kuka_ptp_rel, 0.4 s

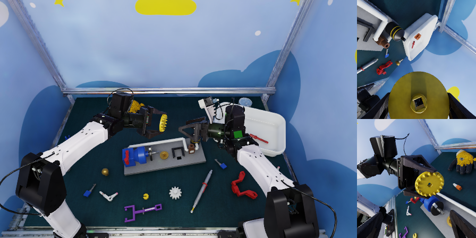R joints 11 80 55 7 -61 23, 338 -91 277, 29 94 -15, 71 -32 -62, 90. L joints -24 100 81 -18 43 -100, 387 5 237, 26 -86 -45, 66 -18 73, 75. Camera -125 -58 883, 64 -1 -77, -1 -100 0

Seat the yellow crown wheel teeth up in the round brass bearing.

R: PTP_REL {A1 1.26, A2 1.13, A3 0.49, A4 1.17, A5 1.15, A6 0.79}
R: GRIP(91.0)
L: PTP_REL {A1 -0.53, A2 -0.49, A3 0.05, A4 0.57, A5 2.39, A6 -2.65}
L: GRIP(33.9)
